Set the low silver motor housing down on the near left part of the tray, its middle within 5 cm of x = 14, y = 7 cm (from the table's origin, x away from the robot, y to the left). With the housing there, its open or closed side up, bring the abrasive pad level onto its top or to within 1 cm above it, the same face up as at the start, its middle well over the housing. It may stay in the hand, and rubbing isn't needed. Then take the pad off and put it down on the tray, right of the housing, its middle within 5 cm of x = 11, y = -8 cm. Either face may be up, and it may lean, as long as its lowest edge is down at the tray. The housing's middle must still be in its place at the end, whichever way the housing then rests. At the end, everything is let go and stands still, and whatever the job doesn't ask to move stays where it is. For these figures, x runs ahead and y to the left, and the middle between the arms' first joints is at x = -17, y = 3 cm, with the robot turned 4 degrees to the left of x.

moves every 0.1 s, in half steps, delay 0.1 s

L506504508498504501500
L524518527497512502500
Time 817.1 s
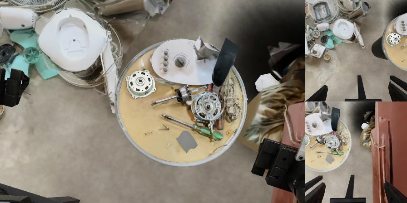C574 R559651267514589544595500470092 L425650305514589543596498473092

L550540554492526506500
L584564581489540509500
L615590591486552511500
L642608589486560514500
L662622576487566516500
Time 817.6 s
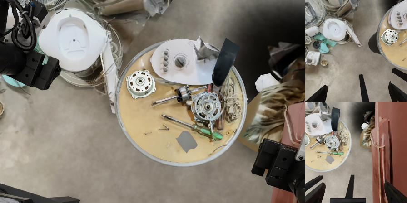C574 R559651267514589544595500470092 L440665318518594529588498452092

L675632558490568516500
L677636537493566513500
L664632514496562514500
L642618500499556511500
L612592493501544507500
